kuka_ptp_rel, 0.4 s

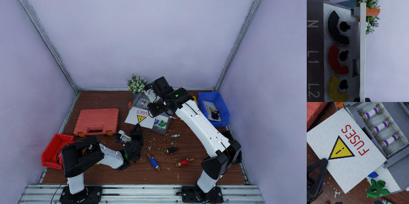R joints 36 97 110 -69 0 0, 330 -64 291, 45 33 -83, 59 -81 0, 31. L joints -61 109 37 68 -59 -94, 321 29 141, 100 -2 -3, 3 1 100, 4. Camera -117 -69 877, 64 1 -77, 0 -100 -1

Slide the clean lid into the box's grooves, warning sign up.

R: GRIP(32.2)
L: PTP_REL {A1 0.09, A2 0.01, A3 -0.11, A4 0.43, A5 0.01, A6 0.08}
L: GRIP(0.0)
